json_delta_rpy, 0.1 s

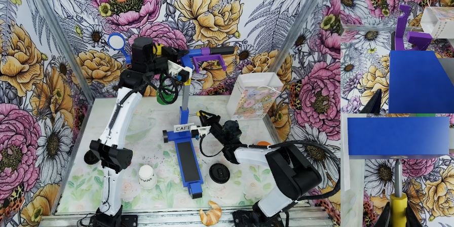R 426 -98 207, 86 51 0, 0 0 100, 20. L 478 -4 488, 49 -87 -6, -6 4 -100, 43. Camera -109 72 860, 64 -2 -77, -3 -100 0

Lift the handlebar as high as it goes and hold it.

{"right": {"position": {"x": -0.2, "y": 2.0, "z": 0.0}, "grip": 0.07}, "left": {"grip": 0.44}}
